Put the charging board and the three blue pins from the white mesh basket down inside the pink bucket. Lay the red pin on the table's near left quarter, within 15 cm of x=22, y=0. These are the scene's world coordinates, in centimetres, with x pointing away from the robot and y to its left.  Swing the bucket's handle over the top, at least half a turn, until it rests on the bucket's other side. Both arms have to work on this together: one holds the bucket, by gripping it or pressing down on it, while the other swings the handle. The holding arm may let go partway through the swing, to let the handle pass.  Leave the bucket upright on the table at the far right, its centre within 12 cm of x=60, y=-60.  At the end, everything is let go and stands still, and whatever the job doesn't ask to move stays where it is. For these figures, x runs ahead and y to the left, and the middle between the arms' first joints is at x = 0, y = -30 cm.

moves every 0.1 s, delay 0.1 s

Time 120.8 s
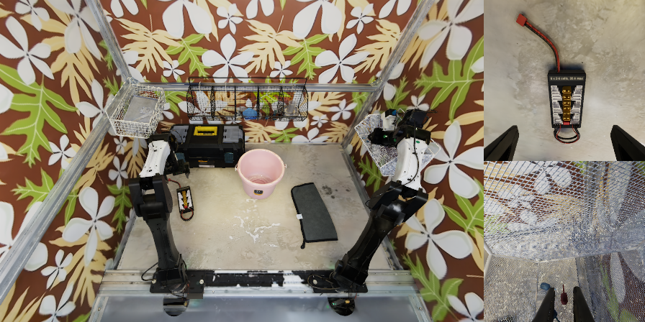C552 R645659408499570572598516487015 L427692374497600497595504531089

R502503502
R502504502
R502505502
R502504501
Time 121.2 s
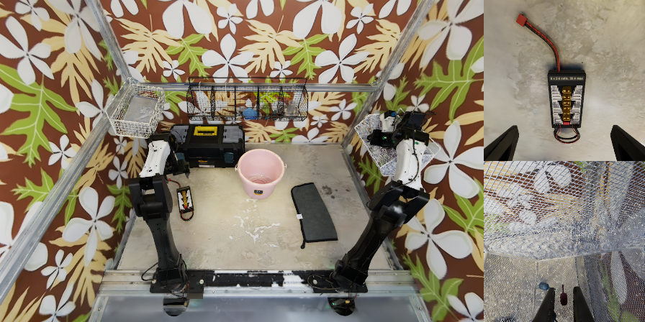C552 R645660408499569573598515487015 L427692374497600497595504531089

R501504501
R501504502
R500504501
R500504501
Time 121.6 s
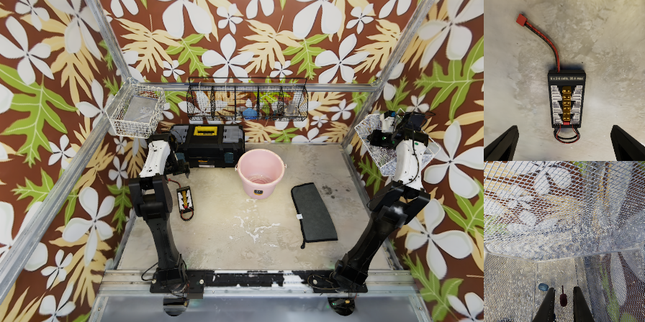C552 R645660408499568573598515487015 L427692374497600497595504531089

R500504501
R500504501
R501504500
R501504500
R500504501
R500504500
R500504500
R500504500
R500504500
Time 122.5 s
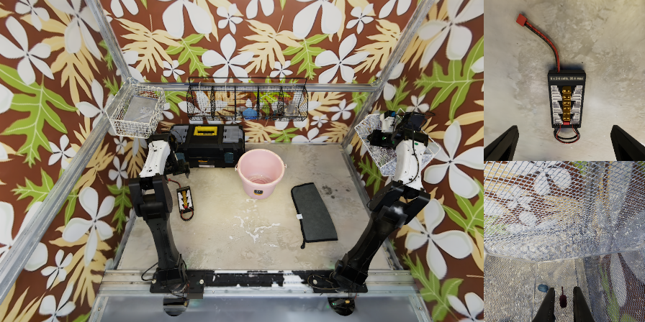C552 R645660409499568574598515487015 L427691374497600497595504531089

R500504500
R500504499
R500504500
R500504500
R500504499
R500503499
R500503499
R500503499
R500503499
R500503499
R500503499
R500503499498499501495
R500503499498499501495
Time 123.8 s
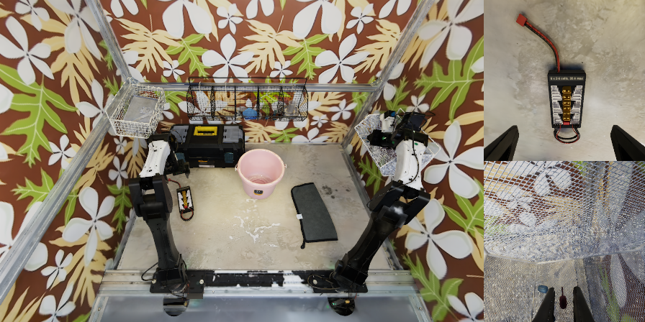C552 R645660409499567574598515487014 L427691374497600497595504531089

R499503500499499501495
R499502501499499500495
R500502501500499500495
R500502501500499500495
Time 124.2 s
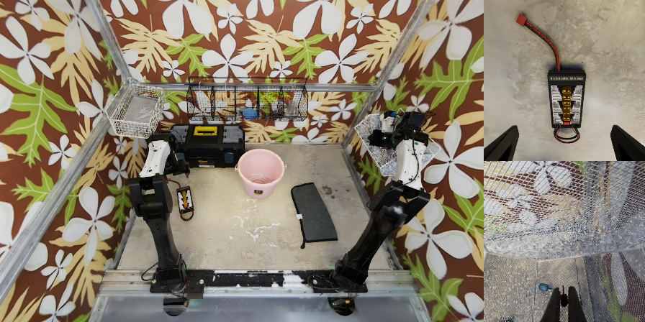C552 R645660408499568573598515487006 L427691374497600497595504531089

R500502501500499500495
R500502501500500500495
R500495502501500500506
R499487502
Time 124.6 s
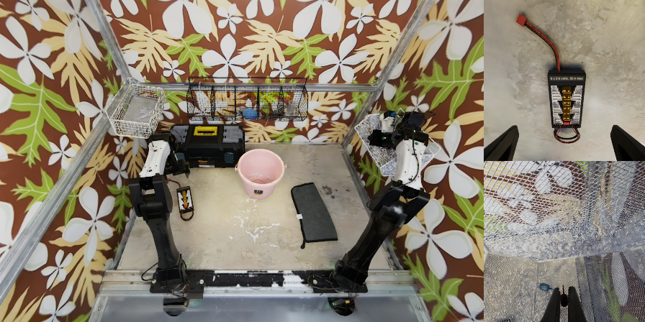C552 R645660408498568573598515488006 L427691374497600497595504531089

R499480503503500500500
R498473502504500499500
R498473501505500499500
R499475501506500499500
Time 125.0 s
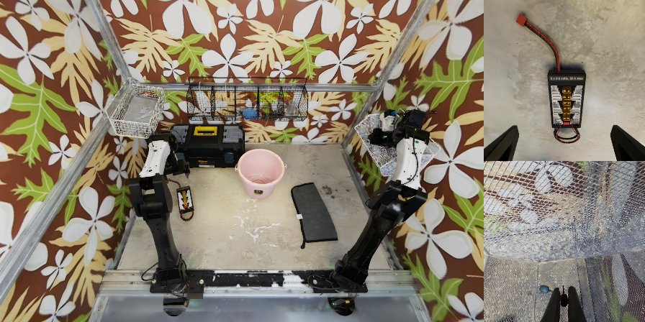C552 R645659409498569572598516488006 L427691374497600497595504531089

R499482501505501499500
R499486501504501499500
R499486502504501499500
R501486501504501499500
R501486501504501499500
R500486501504501499500
R500486502504500498500
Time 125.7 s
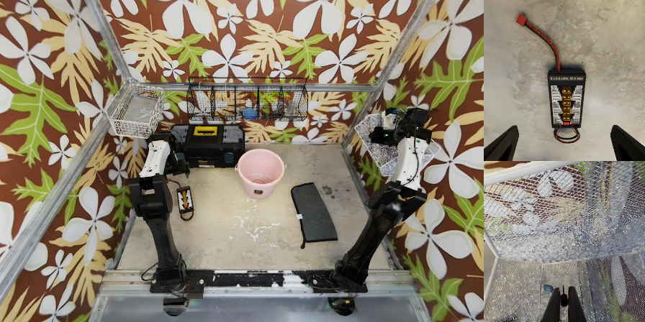C552 R645657409497569573598517488006 L427691374497600497595504531089

R500486501504500498500
R501487501504500498500
R500489500503500498500
R500491499
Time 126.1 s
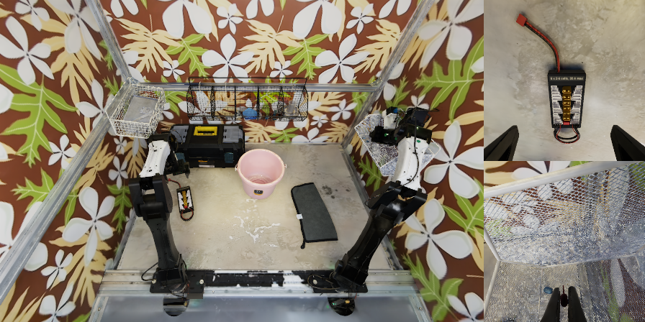C552 R645656410498567574598516488006 L427691374497600497595504531089

R499492499
R499494498
R499497499
hold
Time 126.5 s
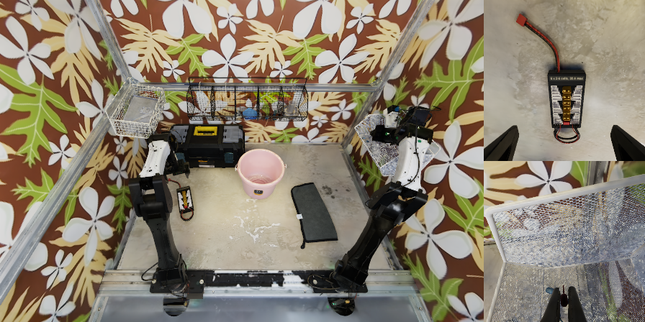C552 R645654409499566575598515488006 L427691374497600497595504531089

R500502500
R501503500
R501503500
R500503500
R500503500
R500503500
R501503500
R500503500
R498490494502500500500
R496477489504500499500
R487463474505501495500
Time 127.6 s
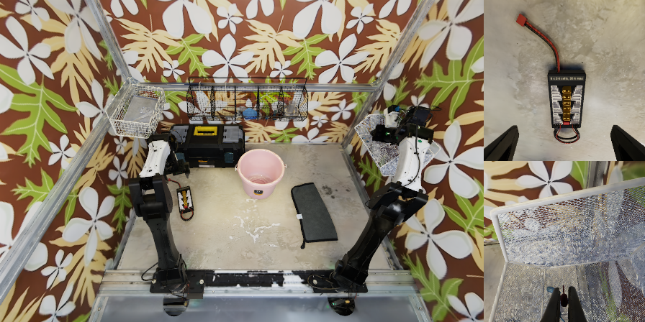C552 R645653409499566575598515488006 L427691374497600497595504531089

R478451463506501491500
R472455460504501491500
R471461468505501490500
R471477476502501491500
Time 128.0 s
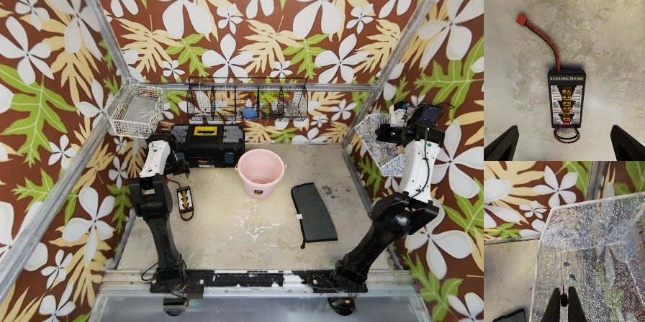C552 R638639397503561579599510488006 L427691374497600497595504531089

R482497487499501495500
R481505492498502497500
R476506492498502498500
R465505489498502499500
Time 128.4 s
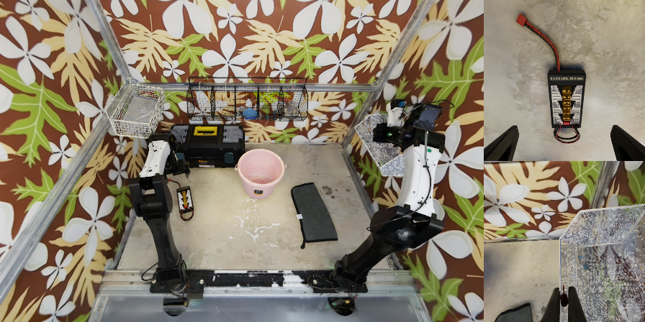C552 R629634391506560580599505489006 L427691374497600497595504531089

R473497491
R475497491501503499500
R475504491501504499500
R469513489499505500500
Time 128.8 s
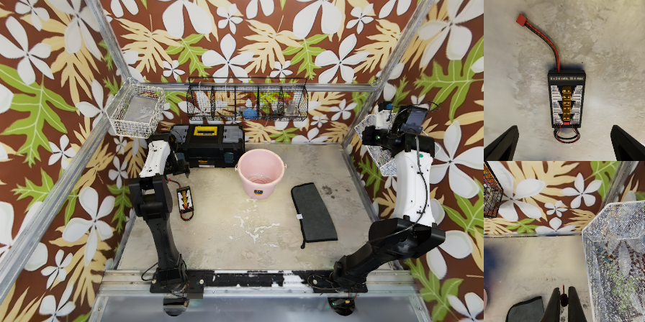C552 R617633387505560580600504491006 L427691374497600497595504531089

R475510493499504500500
R477507494500502500500
R477509494501500499500
R470516490499498499500
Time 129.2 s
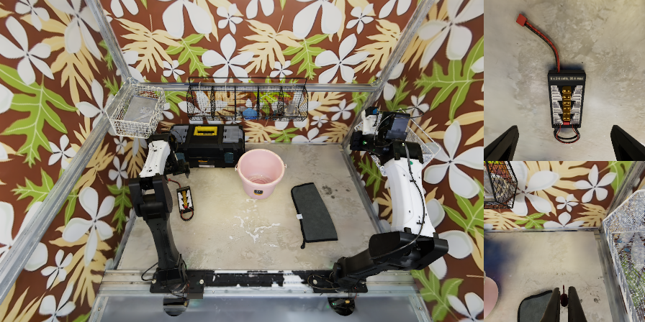C552 R606636383504561579600504492006 L427691374497600497595504531089

R475512494
R476510494500496499500
R475512494500495499500
R468518491499492499500
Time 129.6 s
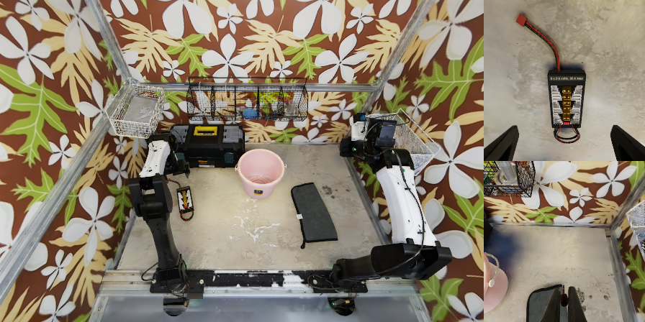C552 R596640379499561579600504499006 L427691374497600497595504531089

R473513494500493499500
R474513494500494499500
R472515494500493499500
R464519491500491499500
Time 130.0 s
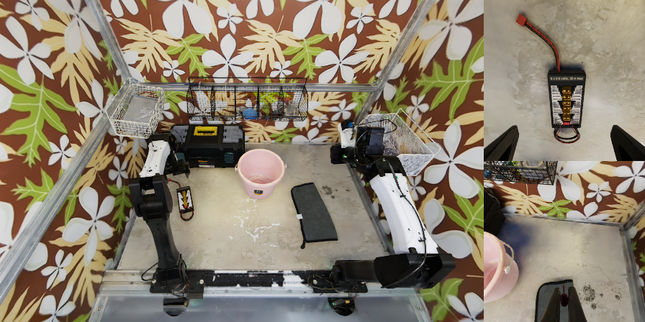C552 R586644376491562578600503508006 L427691374497600497595504531089

R475515494500494499500
R476514495500495499500
R473514495500495499500
R465520492500493498500
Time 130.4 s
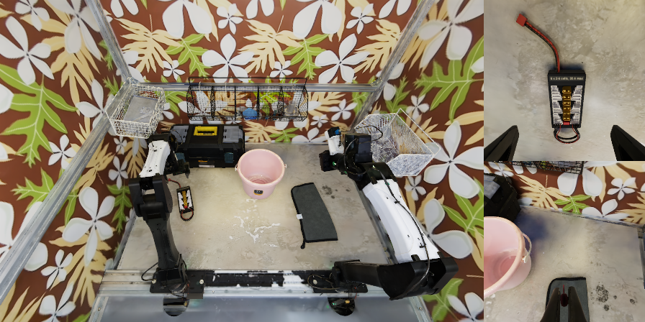C552 R576649372484563576598503518006 L427691374497600497595504531089

R474516495500495499500
R477515495500496499500
R475515495500496499500
R467519492500494499500
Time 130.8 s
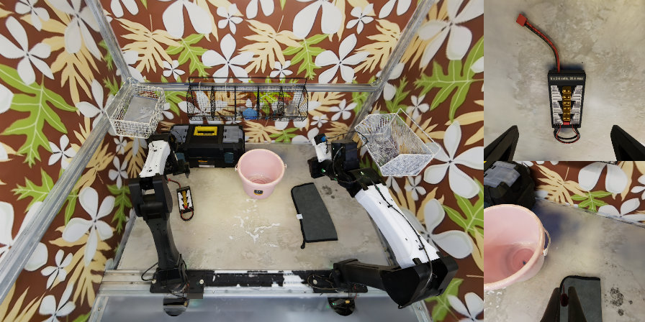C552 R566654368477564573596502528006 L427691374497600497595504531089

R474516494500495499500
R476516495500496499500
R474515495500496499500
R466518491500494499500
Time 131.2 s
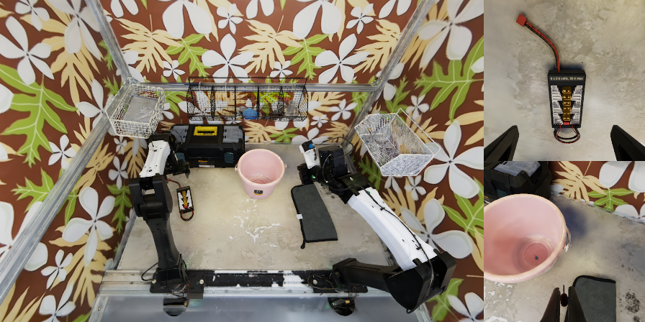C552 R556659365471565570593502536006 L427691374497600497595504531089

R474515494500496500500
R475517495500496500500
R473518496500496499500
R465522493499494499500
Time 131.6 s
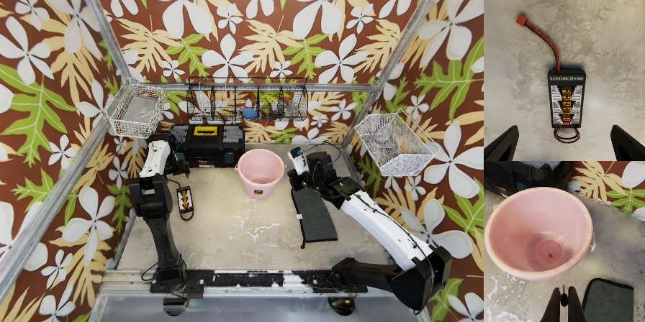C552 R546663361465565568589502545006 L427691374497600497595504531089

R473519496499495499500
R474523497498496498500
R471524496498496498500
R463527492498493498500
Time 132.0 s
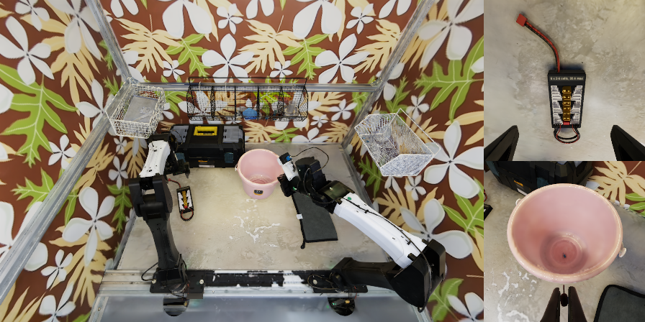C552 R536667357459565564585502552005 L427691374497600497595504531089

R472524495498495498500
R474524496499496498500
R471523495499496499500
R463527492499493498500
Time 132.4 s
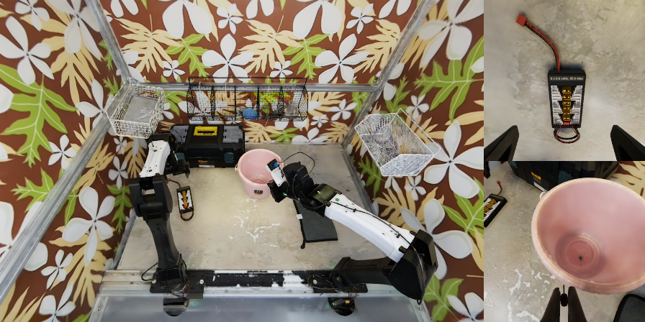C552 R526672354454566560580502560005 L427691374497600497595504531089

R472525495498495498500
R473525496499496498500
R470524494499495498500
R462527490499493498500
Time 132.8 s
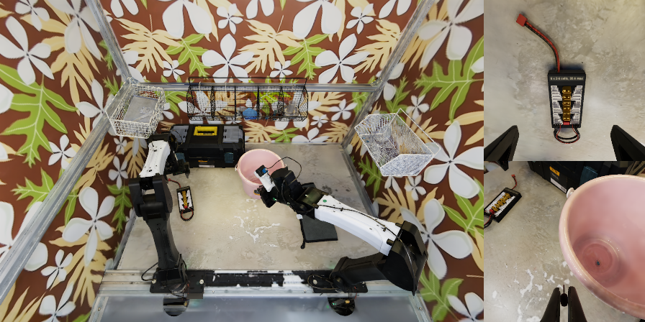C552 R517677351450567555575502566005 L427691374497600497595504531089

R471525493498495498500
R471522495499495499500
R468519495499495500500
R460522491499492500500
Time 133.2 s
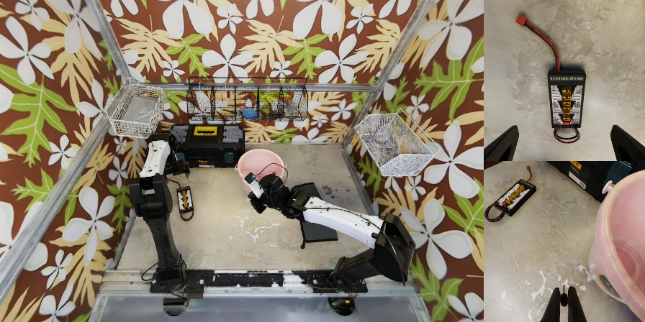C552 R507684347446568550569502572005 L427691374497600497595504531089

R467518494499494499500
R467515495500494500500
R463513495501493501500
R456516492500491501500
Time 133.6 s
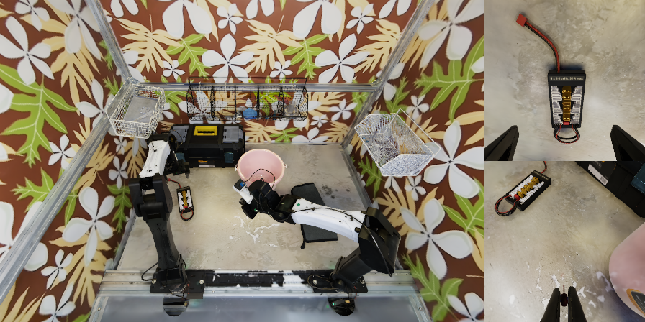C552 R498690343444570544564502577005 L427691374497600497595504531089

R465516493500492500500
R466517493500492500500
R464517492500491500500
R456520490500489500500
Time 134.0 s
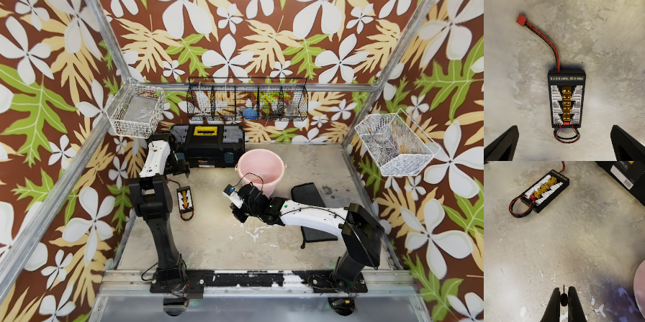C552 R488694340441570539557503582005 L427691374497600497595504531089

R465518491500491499500
R467521490500490499500
R466523491500490499500
R459527489500488499500
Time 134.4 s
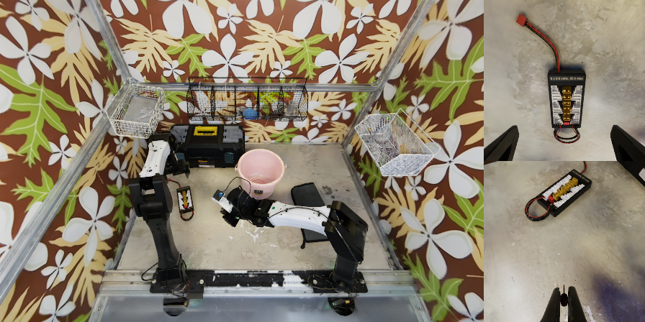C552 R478699337437571533550503587005 L427691374497600497595504531089

R469524490500490499500
R472528489500493499500
R472529491500496499500
R469530493
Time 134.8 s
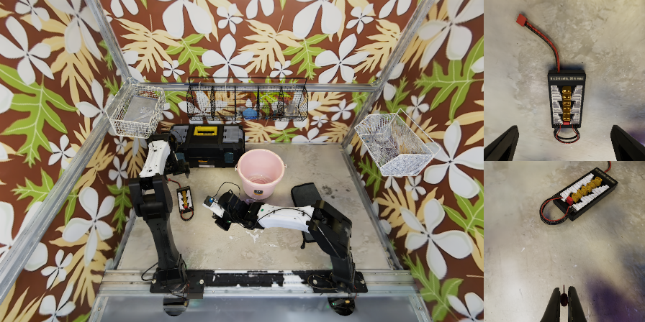C552 R469705334435571527542504591005 L427691374497600497595504531089

R473534493
R481533495
R484529498
R486525500
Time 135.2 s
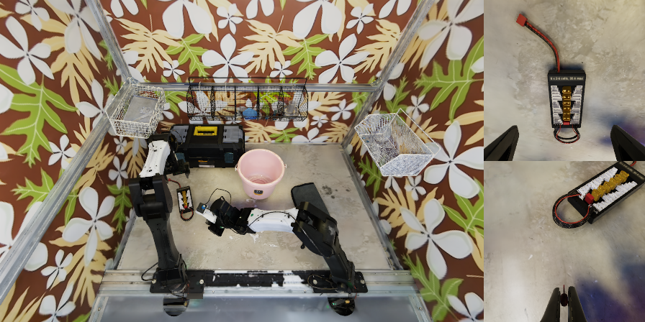C552 R462713330434572524538504592005 L427691374497600497595504531089

R488519501
R490518502
R491517502
R492519501
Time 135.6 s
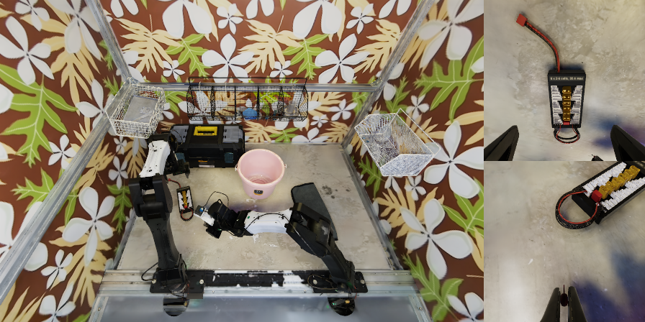C552 R460716330434571524538504592005 L427691374497600497595504531089

R494519501
R495519500
R496520501
R495521501
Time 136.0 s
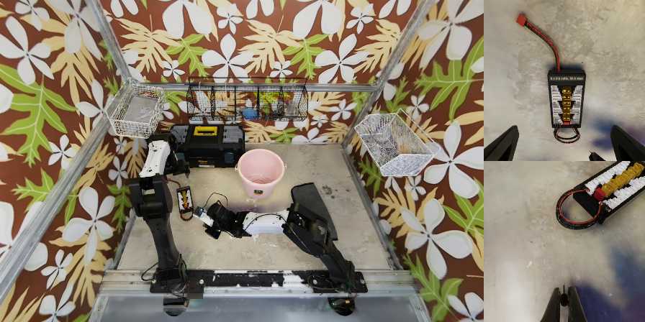C552 R459718330434571525539504592005 L427691374497600497595504531089

R496520501
R497518501
R497515501
R497513501
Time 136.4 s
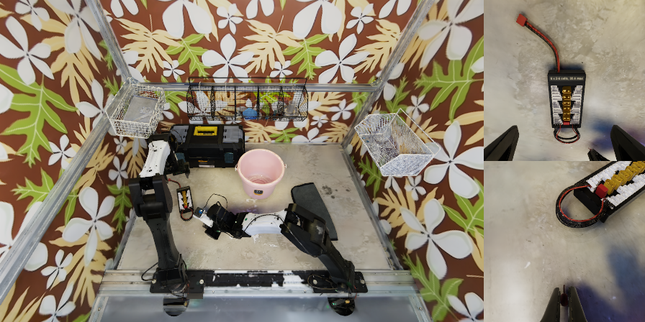C552 R458720330434571525539504592005 L427691374497600497595504531089

R498513501
R499513500
R500508500
R499503500
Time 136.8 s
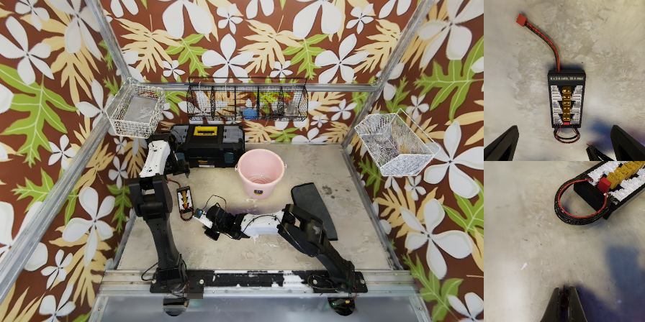C552 R457723330434571526540504592005 L427691374497600497595504531089

R501503500
R502503500
R502503499
R502503500
R502503500
R502503500
R502503499
R502503499
R502503500
R502503499
R502502499
R502502499
R502502499
R502502499
R502502499
R501502500
R501502499
R501502499
R501502499500500500514
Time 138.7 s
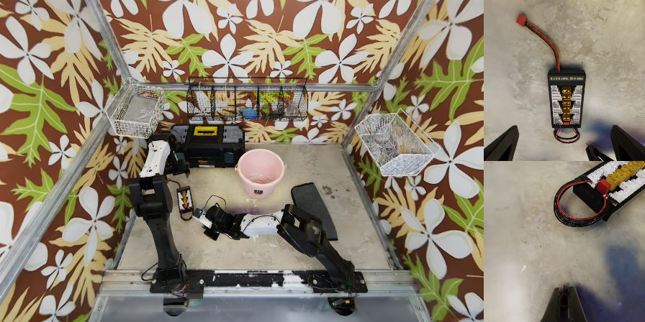C552 R457723330434571526540503592005 L427691374497600497595504531089

R501502500500500500512
R501502500500500500507
hold
hold
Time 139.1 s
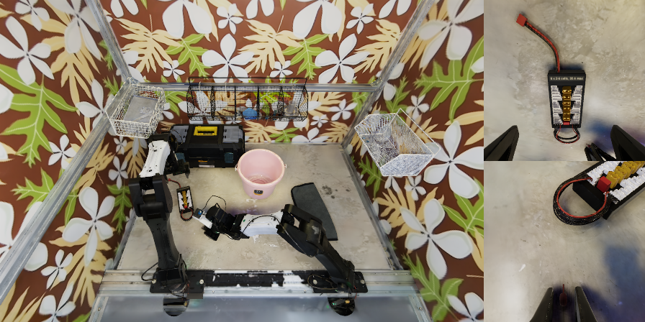C552 R457723330435571526540503591017 L427691374497600497595504531089

hold
R501483499
R501466500
R506443501
R510421504500500500500
R504423506501500503500
R509414511502500505500
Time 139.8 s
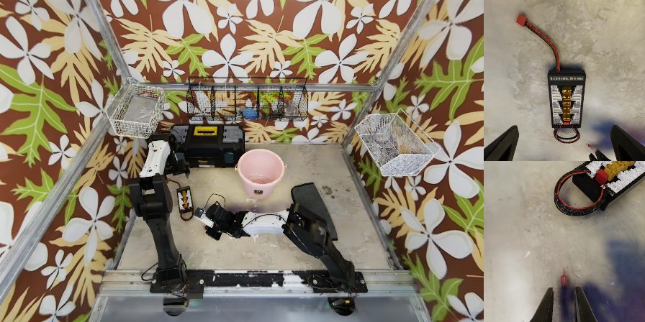C552 R461717329439575524540503591017 L427691374497600497595504531089

R522418515501500503500
R536420518500500500500
R527432515
R527428513502498502500
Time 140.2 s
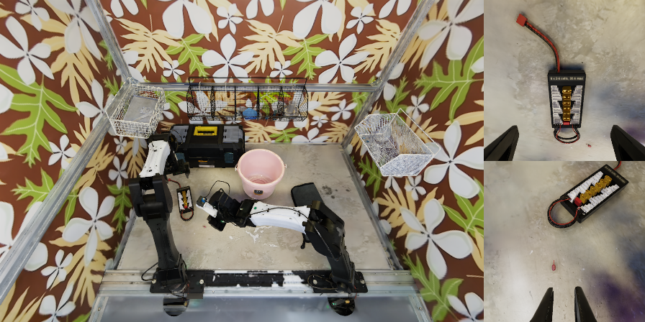C552 R468700333440576525543504590017 L427691374497600497595504531089

R532429510501497501500
R541425512500497500500
R532434511501498502500
R538434512502498502500
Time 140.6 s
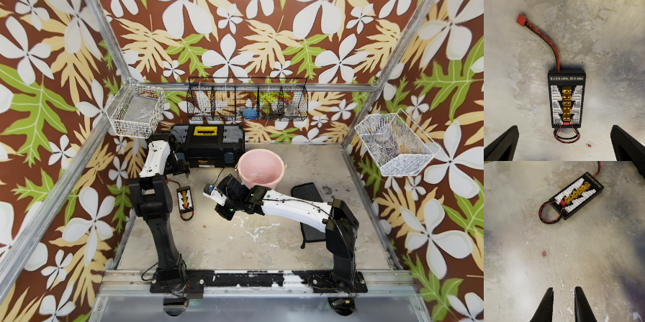C552 R477686337443578524543504590017 L427691374497600497595504531089

R543439509501496501500
R547444509501500501500
R548443512503504503500
R545446510505507505500
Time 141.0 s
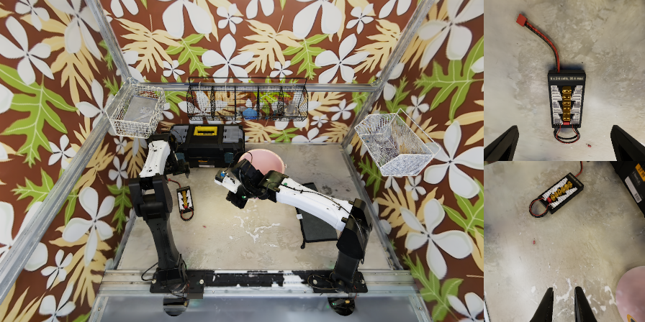C552 R490675343446580524545504589017 L427691374497600497595504531089

R531455504505505505500
R532461507505507505500
R537468509504510503500
R545469513505513503500
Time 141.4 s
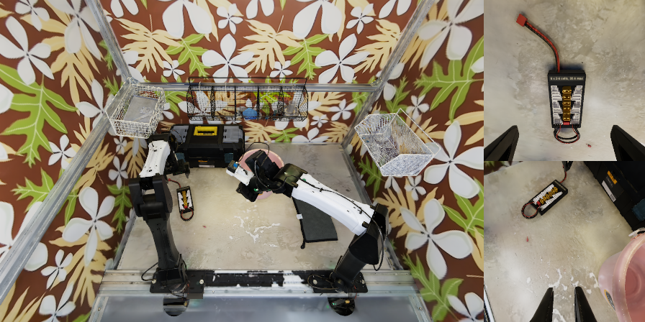C552 R499666345446578530551503586017 L427691374497600497595504531089

R537469511505511504500
R538468510505512505500
R539469511505512505500
R546471513505514505500
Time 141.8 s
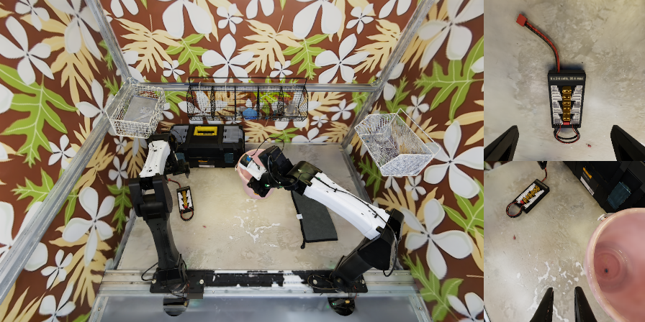C552 R510662349449578537560501580017 L427691374497600497595504531089

R537473511505511504500
R537472510506511504500
R538472510506512504500
R546473512506514505500
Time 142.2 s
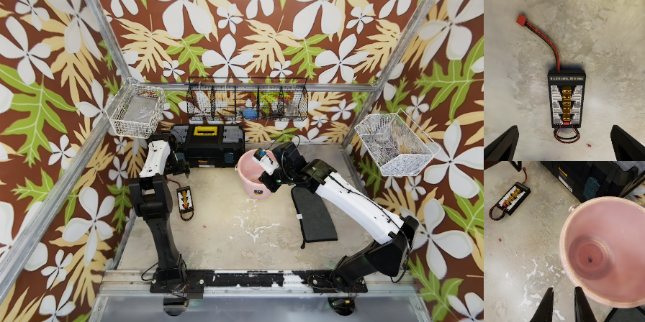C552 R521659353453577544569500572017 L427691374497600497595504531089

R538473509506511505500
R537472509506511504500
R537472509506511504500
R544473512506513504500
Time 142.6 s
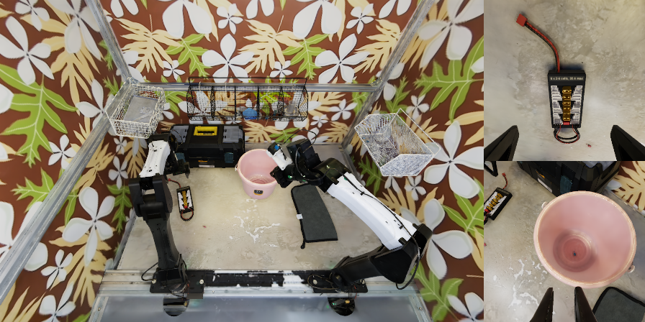C552 R532656358458575551577500564017 L427691374497600497595504531089

R536473508506511504500
R536473506507510504500
R538474507506511504500
R545473510506513504500
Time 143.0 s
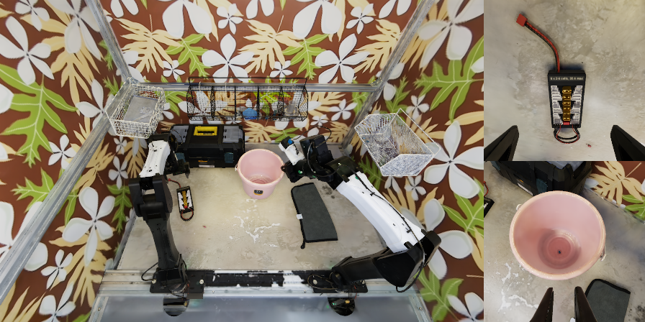C552 R543653362464573557584499554017 L427691374497600497595504531089

R536474506506510504500
R534473505507509504500
R535470506508510504500
R542468508508512504500
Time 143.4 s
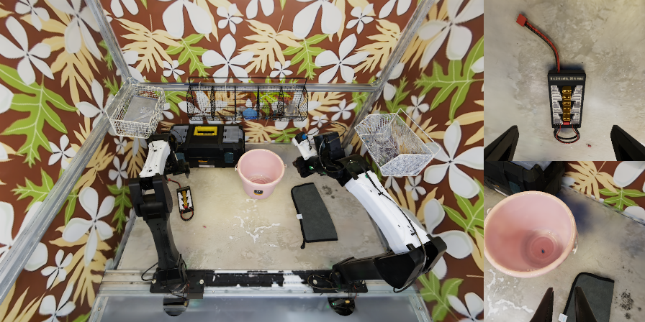C552 R555652366471573562590499543017 L427691374497600497595504531089

R532469505508509503500
R531467505509508504500
R533464507510509504500
R542462510510511504500
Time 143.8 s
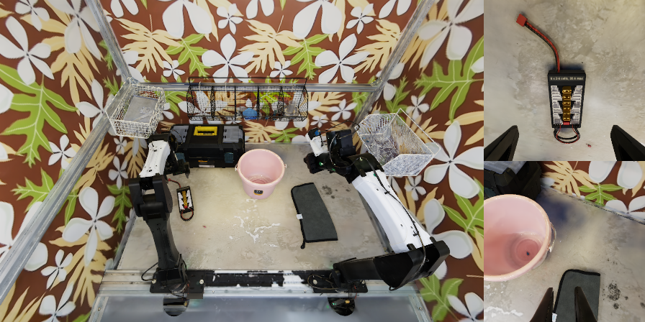C552 R566651370478572566595500532017 L427691374497600497595504531089

R531463507510509503500
R529465507509508503500
R531469508508509503500
R540469512508512503500
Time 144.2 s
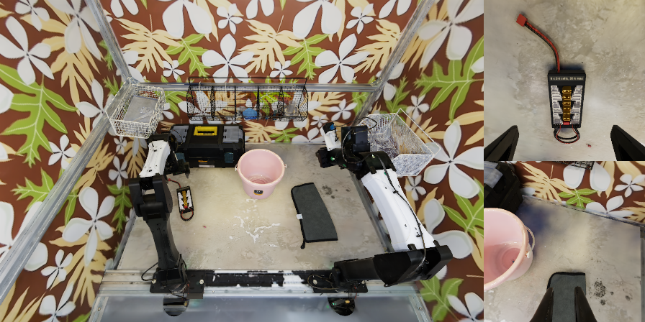C552 R577646373485569571598500521017 L427691374497600497595504531089

R532473509508510502500
R530473509508510503500
R533472510508511503500
R542469513510515503500
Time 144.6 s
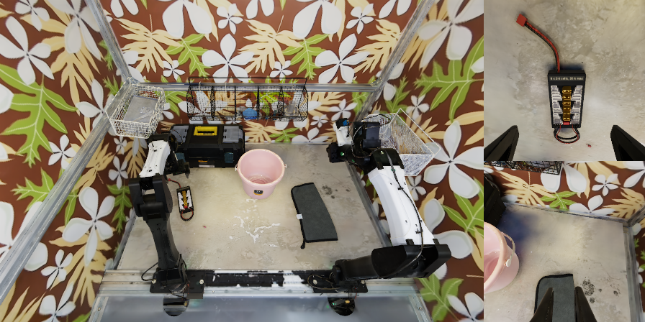C552 R588644377493568573600501509017 L427691374497600497595504531089

R532470510509511502500
R531471510509510501500
R534468512510511501500
R542468513510513501500
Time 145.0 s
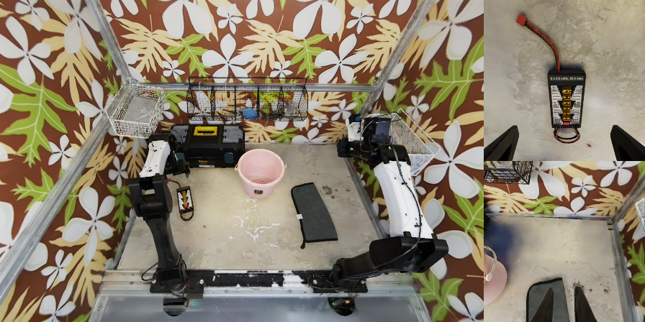C552 R598643381500567574600503497017 L427691374497600497595504531089

R544470514509509501500
R544470514509505500500
R544471514508502499500
R529474508507498499500
